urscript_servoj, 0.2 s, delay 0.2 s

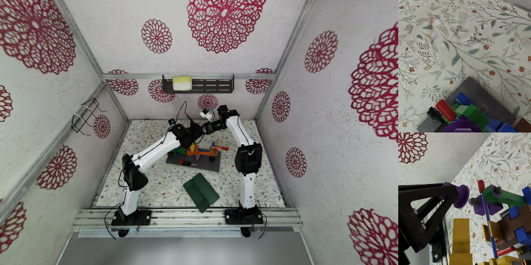R joints 11 122 120 -74 -72 -21, 396 -61 274, -11 94 -33, 61 -20 -77, 14. L joints -49 119 125 -86 -48 -78, 369 74 250, 63 42 -66, 54 -84 -2, 24. Camera -118 -61 887, 64 -1 -77, -1 -100 0
servoj([0.1943, 2.1258, 2.0901, -1.2992, -1.2502, -0.3607]) # right
rq_move(215) # right
servoj([-0.8474, 2.0691, 2.1765, -1.5020, -0.8445, -1.3589]) # left
rq_move(185) # left

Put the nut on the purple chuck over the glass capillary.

servoj([0.1943, 2.1258, 2.0901, -1.2993, -1.2503, -0.3587]) # right
rq_move(255) # right
servoj([-0.8478, 2.0548, 2.1429, -1.4994, -0.8514, -1.3710]) # left
rq_move(255) # left
